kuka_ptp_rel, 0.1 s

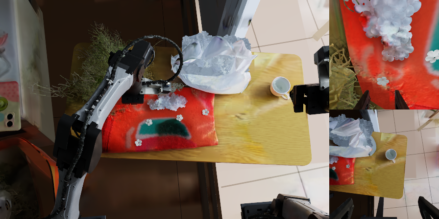R joints -12 76 97 -83 -7 -12, 277 -351 314, 48 2 -87, 2 -100 -1, 93. L joints -29 133 114 -70 0 64, 397 93 58, 2 0 -100, -100 5 -2, 36. Camera 4 30 1124, 31 -2 -95, -8 -100 0

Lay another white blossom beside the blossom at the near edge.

L: PTP_REL {A1 0.02, A2 0.10, A3 0.18, A4 -0.17, A5 0.00, A6 0.11}
L: GRIP(36.0)
